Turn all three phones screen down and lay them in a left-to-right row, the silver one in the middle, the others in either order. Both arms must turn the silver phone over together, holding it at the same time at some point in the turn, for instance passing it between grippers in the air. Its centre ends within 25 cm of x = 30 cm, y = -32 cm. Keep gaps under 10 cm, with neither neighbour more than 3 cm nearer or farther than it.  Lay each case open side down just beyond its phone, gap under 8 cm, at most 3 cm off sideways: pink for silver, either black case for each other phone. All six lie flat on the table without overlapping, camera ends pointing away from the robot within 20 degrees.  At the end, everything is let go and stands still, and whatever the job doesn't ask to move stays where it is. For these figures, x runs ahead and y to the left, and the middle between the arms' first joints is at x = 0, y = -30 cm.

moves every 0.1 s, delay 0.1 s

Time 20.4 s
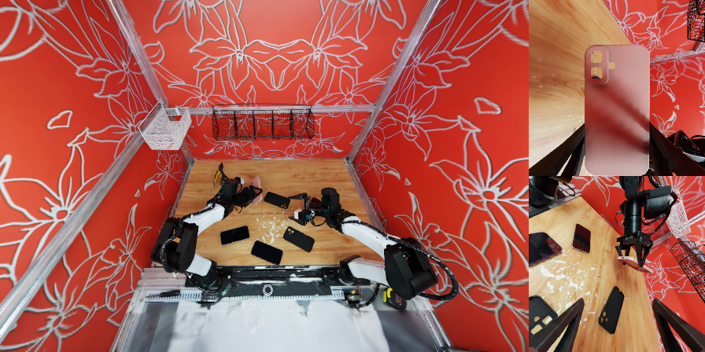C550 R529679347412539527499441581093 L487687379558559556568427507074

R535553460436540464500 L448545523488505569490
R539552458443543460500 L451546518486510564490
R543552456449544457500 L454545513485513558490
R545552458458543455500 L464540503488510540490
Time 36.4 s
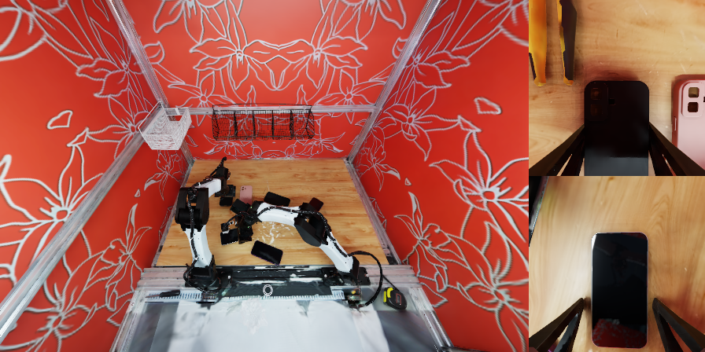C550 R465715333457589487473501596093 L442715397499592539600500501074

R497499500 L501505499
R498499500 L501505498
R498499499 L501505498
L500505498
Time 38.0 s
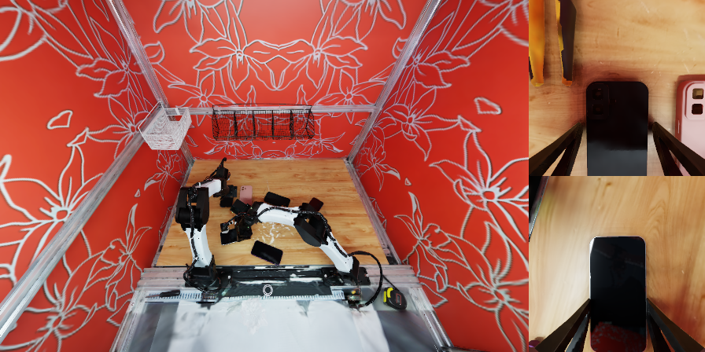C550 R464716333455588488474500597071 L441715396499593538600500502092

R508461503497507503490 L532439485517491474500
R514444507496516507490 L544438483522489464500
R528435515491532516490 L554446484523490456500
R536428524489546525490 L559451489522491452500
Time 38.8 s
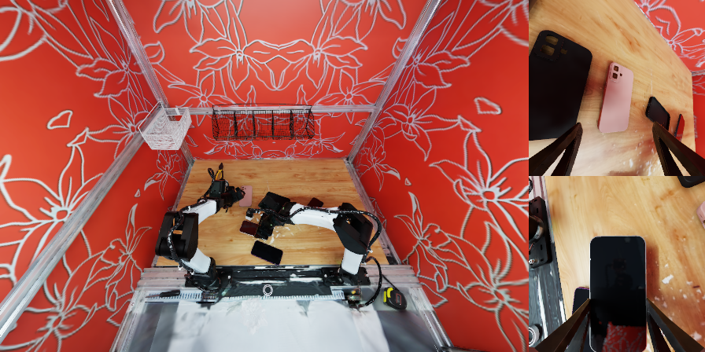C550 R495703335440580502540527588071 L465699380545565562573434516092

R524432543478549553490 L564432488513513446500
R528428543478546556490 L565430484511517447500
R529424543478541559490 L566430480508522450500
R532421542479537561490 L566434476506526453500
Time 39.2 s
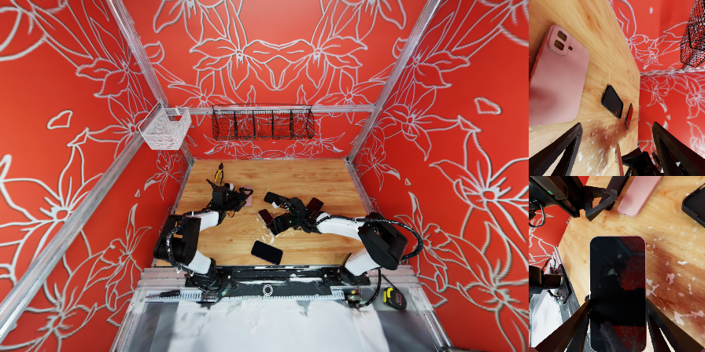C550 R511699342422559522562566542071 L483689376573533559534407509092

R531418541479531564490 L557443476505524463500
R531415540480527566490 L548448477506521472500
R501417532489517558490 L534455482507514481500
R474422525496510549490 L525463487508509488500
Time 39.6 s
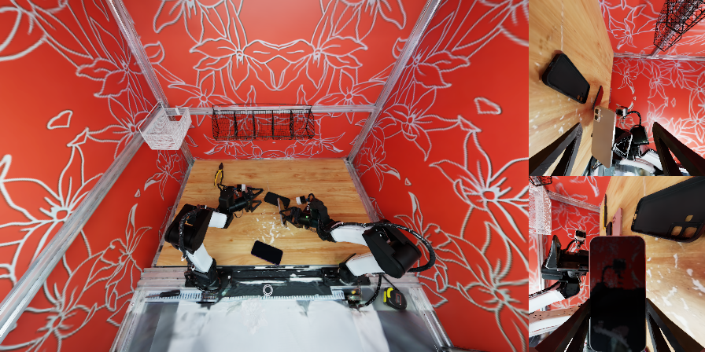C550 R523691352414530542531595495071 L498681370589510544507401509092

R461432517504505535490 L515472492508505493500
R462438514510503525490 L509478496507503495500
R476437519516505519490 L504481499507502496500
R488443522517506516490 L503482500507501497500
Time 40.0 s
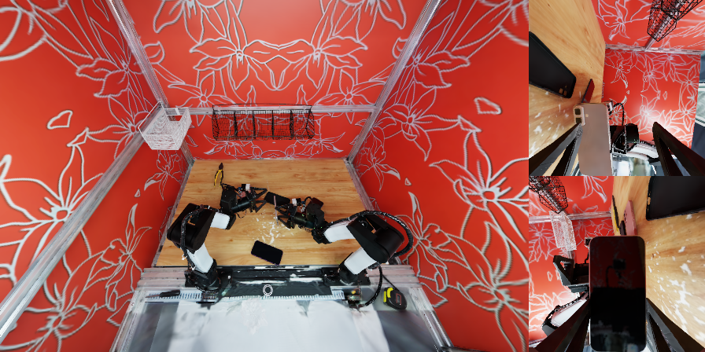C550 R512686352410518540512598484071 L502678368591506541503400508092

R496451519516506513490 L503484500507501498500
R497456516516504511490 L503484500507501498500
R497457515516503510490 L503485500506501498500
R496457514516503510490 L502487500505501498500
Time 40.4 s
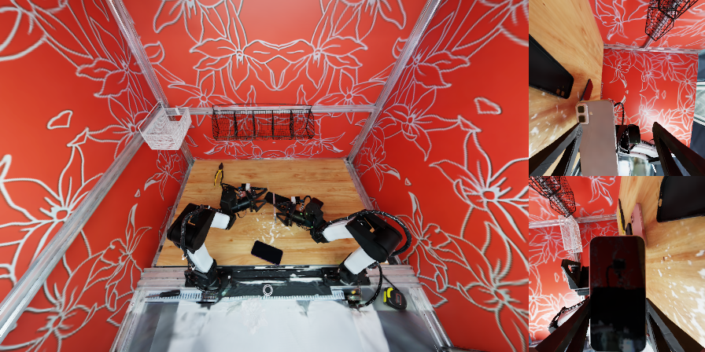C550 R512684353411515543509598484071 L502677368591504541502400506092

R497459513515502510490 L501489501504501499500
R498466509513502508490 L501491501503501499500
R500476504510501506490 L501492501
R500484501508501504490 L501494500
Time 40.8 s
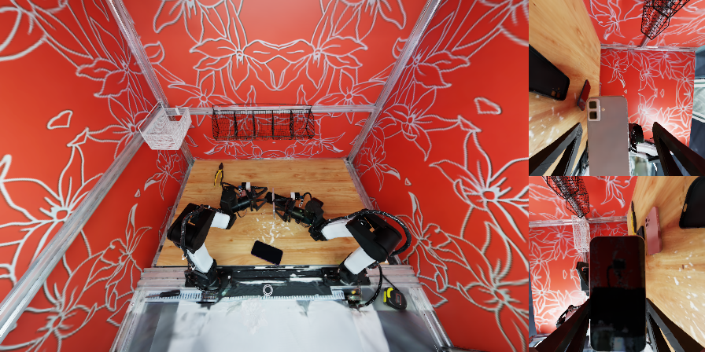C550 R510677356411506545503600493071 L502675369591502541501400503092

R500489500506500503490 L500497499
R500493500504500502490 L500498499
R501498500
hold
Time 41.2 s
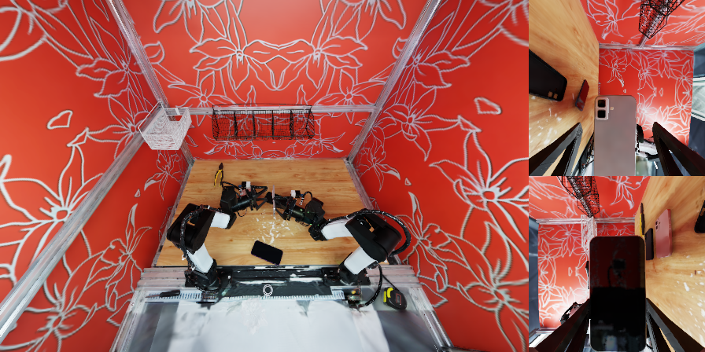C550 R510673356411501546500600498071 L502674369591501540500400502092

R500502499
R500503499
R500504499
R500503499
R500503499
R500503499
R500503499
R500503499
R500502499 L506501497
R500502499 L512502493
R500502499 L519502490
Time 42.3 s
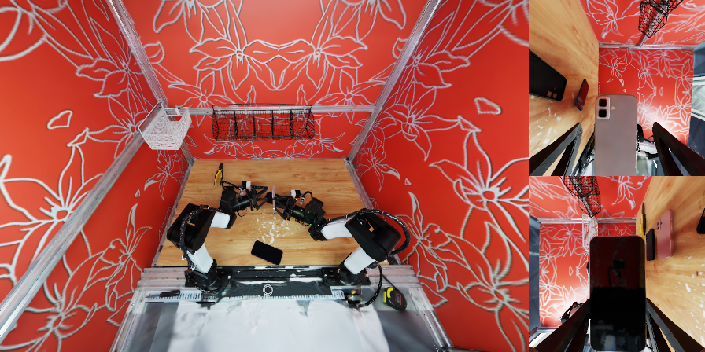C550 R510673356411500546500600499071 L504674368592501539500400502092

R500502499 L523503488
R500502500 L518503491
R500502500 L512504495501496500500
R500502500 L505504500501496500500
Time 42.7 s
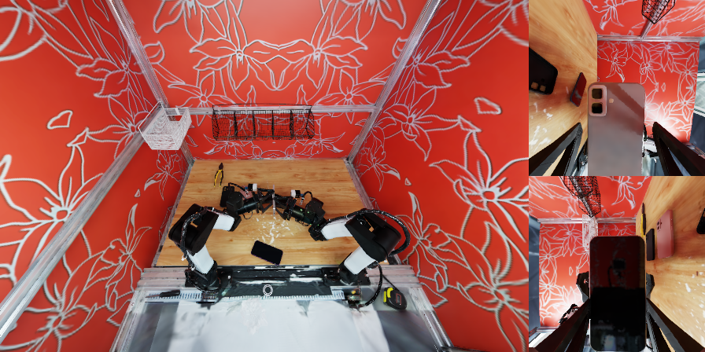C550 R510673356411500546500600499071 L511674363593501537501400502092

R500502499 L501504501500496500500
L500505501500497500467
L500505501500497501467
L500505500500498501480
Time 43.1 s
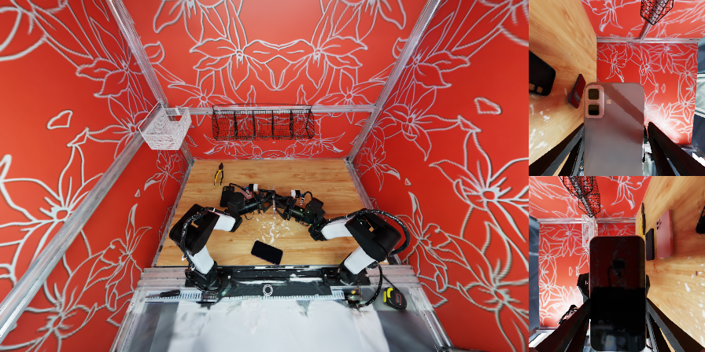C550 R510673356411500546500600499071 L512674364592502539501400502072

R500503500 L501503499500498500488
R500503499 L501503499500498500488
R500503500 L501503499500498500488
R500503500 L501503499
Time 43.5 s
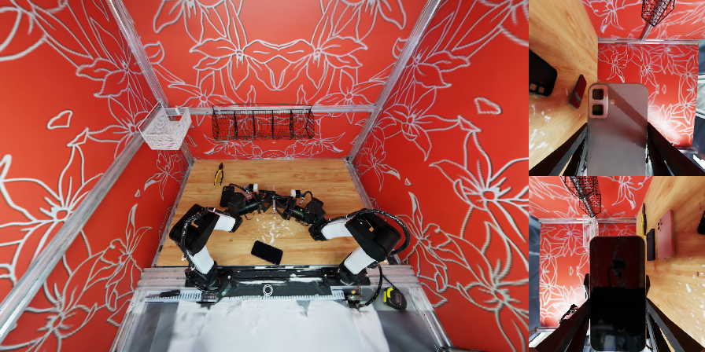C550 R511673357411500546500600499071 L512674364592502540501400502072

R500502500 L501502499
R500502500499500499524 L501502499
R501502500499500500524 L501501499
R509502500499500499518 L492502499
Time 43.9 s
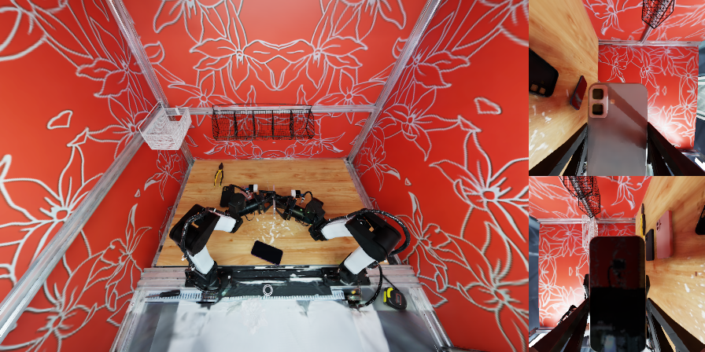C550 R511674357411501546500600498093 L513675364591502541501400502072

R518501500500500498500 L482502500500500501490
R522507508506502485500 L469509497499493512490
R521511515512504472500 L459513496499487522490
R514518521517501457500 L455517491499485535490
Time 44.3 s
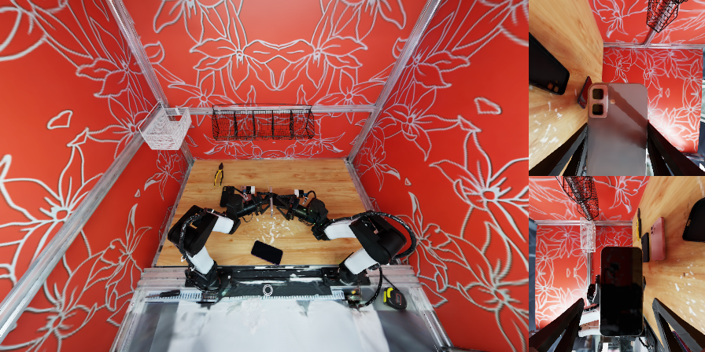C550 R516675358413508549510600502093 L506677362588509546509400504072

R509525526520498446500 L452527492497483545490
R508534529519492439500 L451547492492485556490
R511544527517488434500 L450557492487487562490
R514550524513482433500 L449555490486494565490
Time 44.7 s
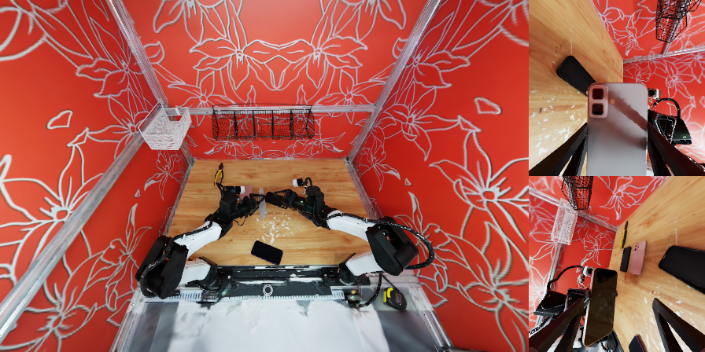C550 R515674368421535550553581527093 L493680361569541559548412505072

R516555521510477432500 L447551484486499566490
R518555517506469434500 L445547481486505566490
R519550514503464437500 L444547479484509567490
R519546511499457441500 L447549479483512560490
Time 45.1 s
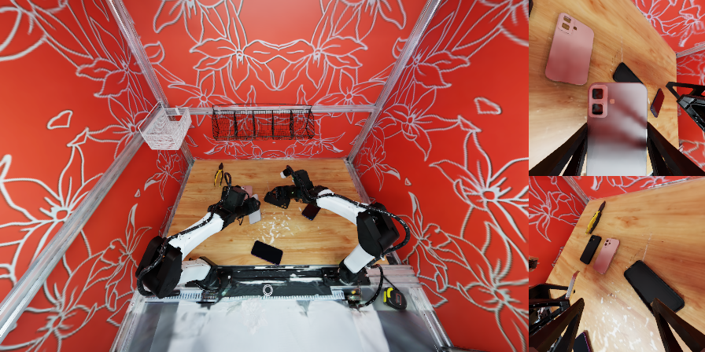C550 R515685379442571540579535551093 L483692359534578553589455510072

R520545507495453444500 L450548480484513554490
R521546502491452451500 L461541484488509537490
R523547496487453456500 L473532488492505523490
R524545486487466468500 L482516493496502512490
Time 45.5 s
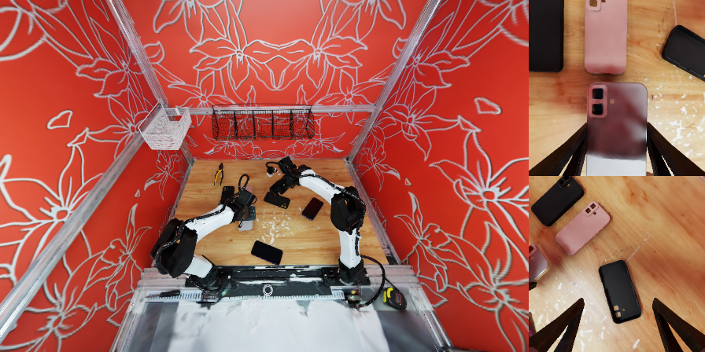C550 R516695389467592522558501582093 L474706356505591541600494502072

R522541480489479479500 L486509493497500508490
R520528477491489487500 L488507492496500506490
R514517484493495492500 L488506492496499506490
R510510489495498494500 L488506491495499505490
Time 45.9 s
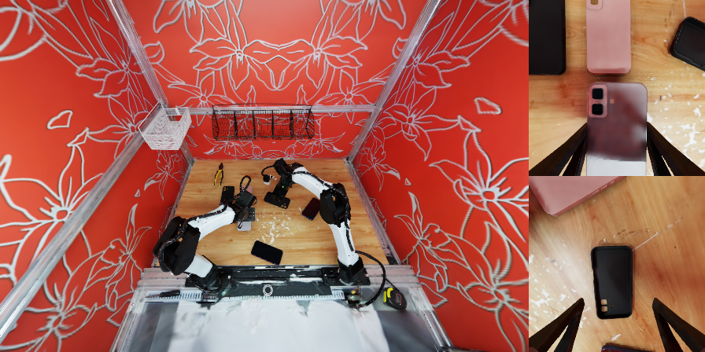C550 R519703387478597512542499591093 L473706356504591542600496500072

R508509490495499495500 L488507491495499505490
R508509490495500495500 L489507490495499505490
R508509490495500495500 L490506491495499505490
R507508491495500496500 L492505492496499504490
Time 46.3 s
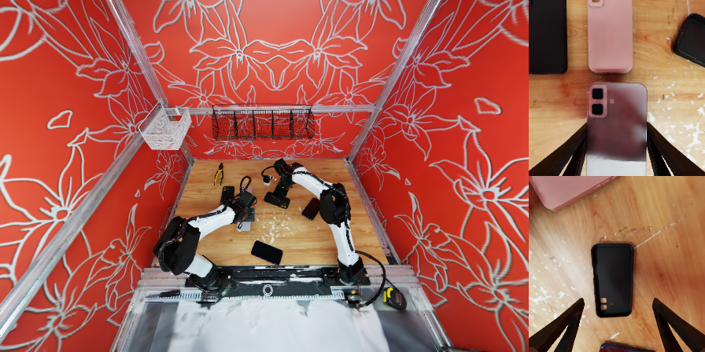C550 R520703386479597511542499591093 L472707355501591540600499500072

R505508493496500497500 L495502495498499502490
R503506496497500498500 L498500498
R502505498
R501503499
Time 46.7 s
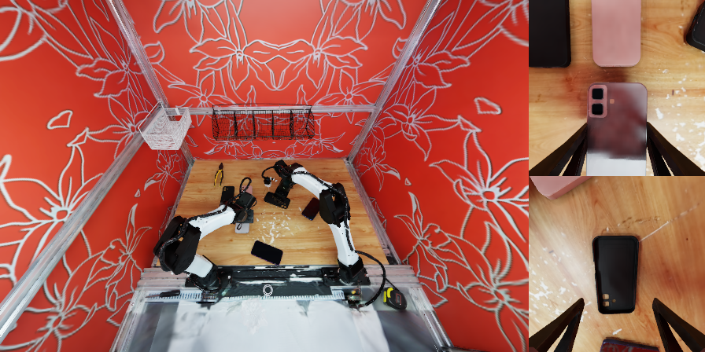C550 R522705384482598507542501591093 L470708354499592538600501500072

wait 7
R499498501
R499498501
R499498502
R498505502 L501504502
R497512502 L502509503
R498518501 L502513503
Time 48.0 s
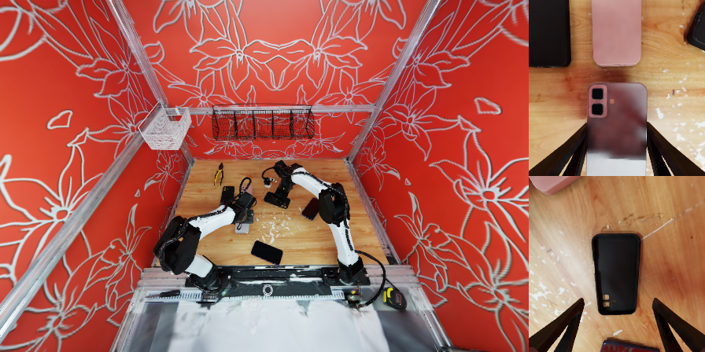C550 R522706384482598508542501591093 L470709353499592538600501500072

R499519501 L503514503
R498518501501499500500 L503514503
R498516502 L502513503
R498514502 L502511503
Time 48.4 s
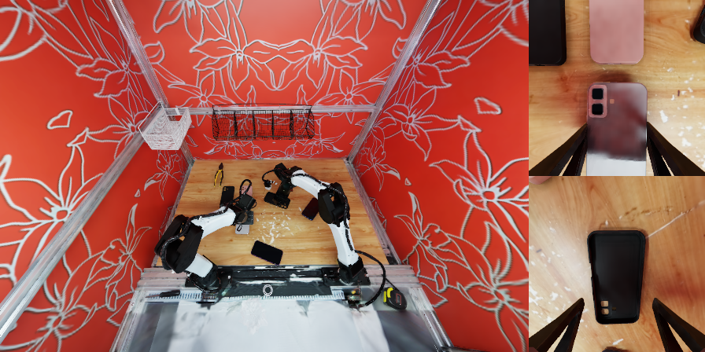C550 R522711384482598508541500591093 L470712354499592539600501501072

R498511502 L502509503
R498511500 L501509501
R500512499 L500510500
R500513497 L500512499
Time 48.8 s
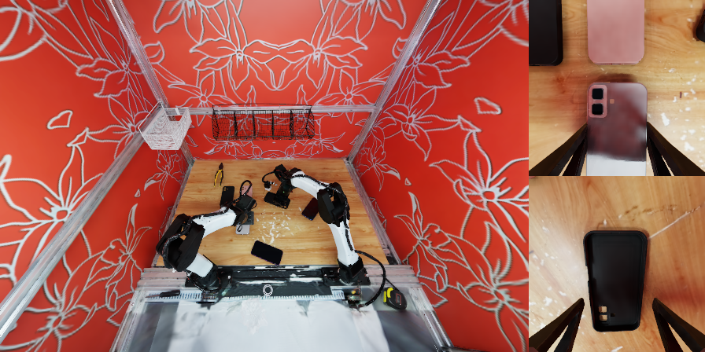C550 R522713384482598508541500591093 L470713354500592539600500501072

R499510498 L500510500
R498506500 L501507501
R498503501 L501505501
R498503500 L501505501
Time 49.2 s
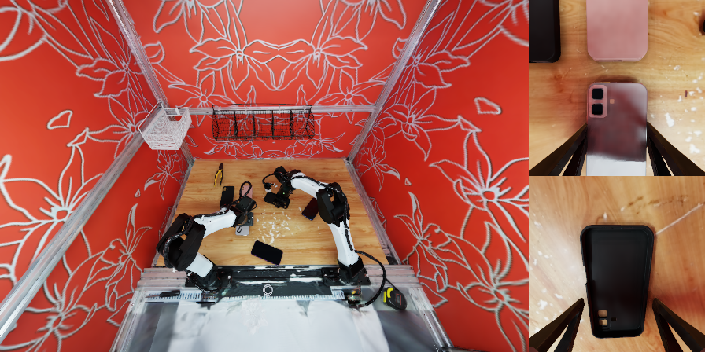C550 R522715383482598508541500591093 L470714353500592539600500501072

R499503499 L501505501
R499503499 L501505501
R499503499 L501505500
R499503499 L501503500
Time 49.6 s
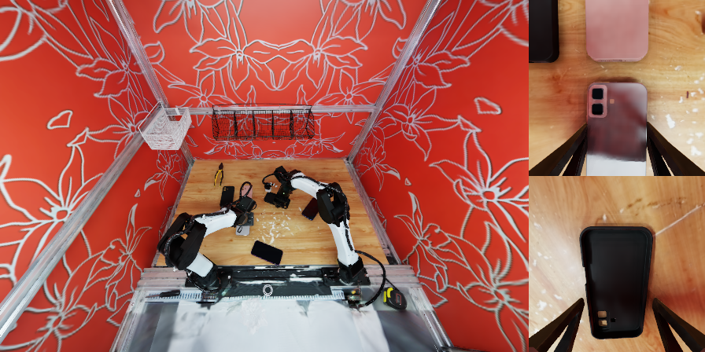C550 R522715383482598509541500591093 L470715354499592539600501501072

R500503499
R500502500
hold
hold
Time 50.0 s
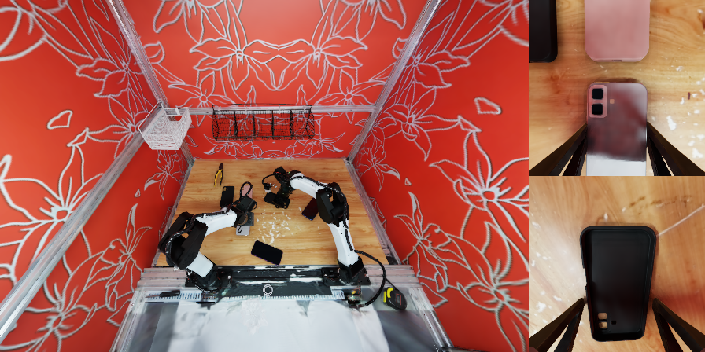C550 R522716383482598508541500591093 L470716354499592539600500501072

hold
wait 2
R500499500500500501471 L499500500500500500516
R499499500500500501471 L499499500500500500516
R499499501500500501483 L499491500500500500520
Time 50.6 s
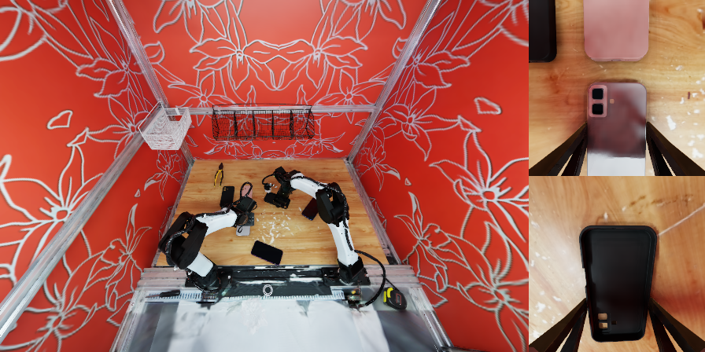C550 R522716383482598508541500591074 L470715354499592539600500501085

R499499500500500501491 L499482499499500500508
R499489501500500501491 L503465499501497491505
R499480500500500501491 L508449502503494481500
R498459497504495507490 L517445504504491464500
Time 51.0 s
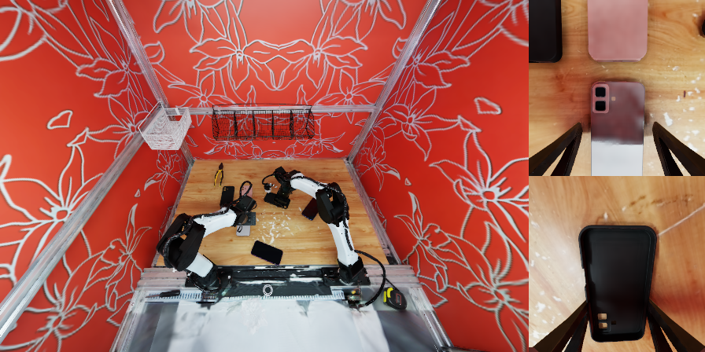C550 R522715383482598508541500591074 L471709354503591541600496503093

R497441495509490514490 L522450504503489452500
R495434488519481526490 L528460502501492444500
R492430485529473536490 L534467499500497440500
R489437488538467540490 L540466500500504438500
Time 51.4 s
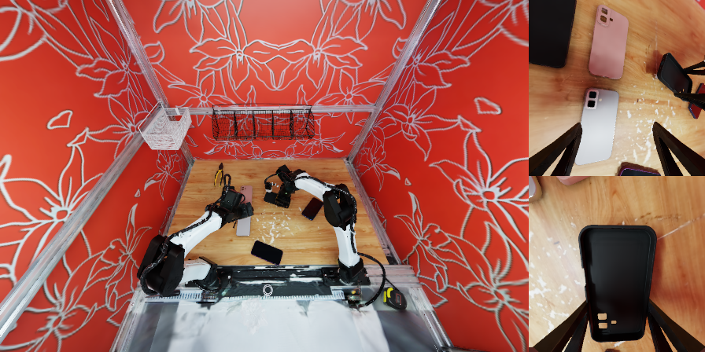C550 R523705376467594512529498596074 L473698356535580549586452517093

R481442496545464542490 L544458504502509436500
R476445500552461541490 L547447506505516436500
R475444499557460540490 L548440506507522437500
R477438497563460537490 L549436503508530443500
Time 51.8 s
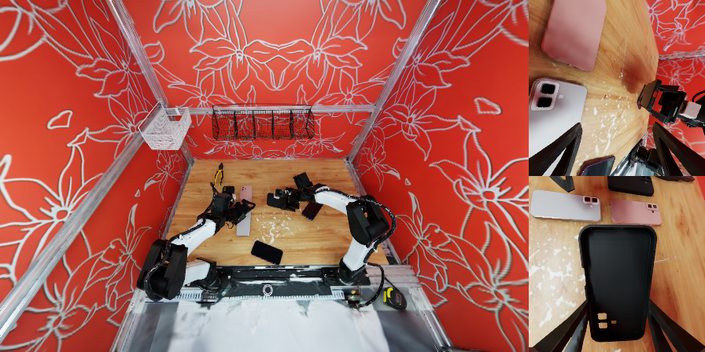C550 R523699370432570523503471596074 L483693358574549546546413519093

R478431495568460536490 L547432499511536448500
R480427492573461533490 L542434494514534460500
R482426488576462531490 L537438490515530470500
R484433485575465527490 L530446489516522480500
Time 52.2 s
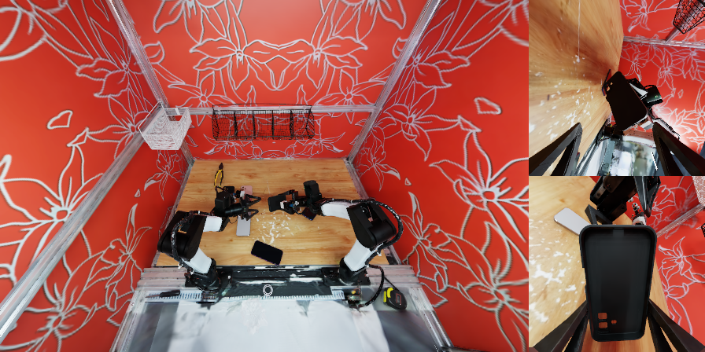C550 R518689368408531523491424564074 L495686361595514528510402515093

R487444482571468522490 L525456487515516488500
R486455485555477517490 L514469489512510493500
R484463489541484512490 L507480494508507496500
R488470494527491508490 L503485497507505497500
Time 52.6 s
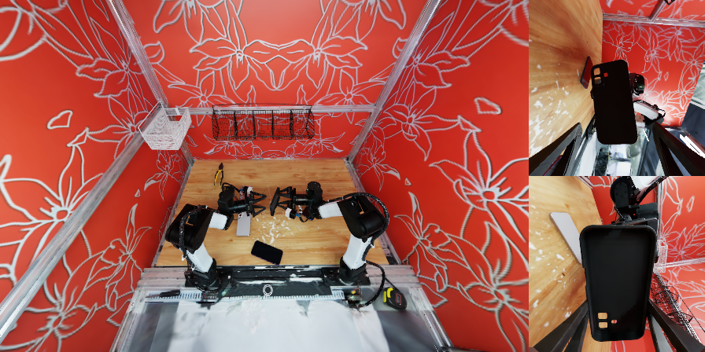C550 R513680366401506509496401517074 L501678358598504519502400507093

R492476497518495506490 L502486498506504498500
R496481498512497504490 L502487498506504498500
R498486499508498503490 L502488498506504498500
R498488500506498503490 L501489498506504498500
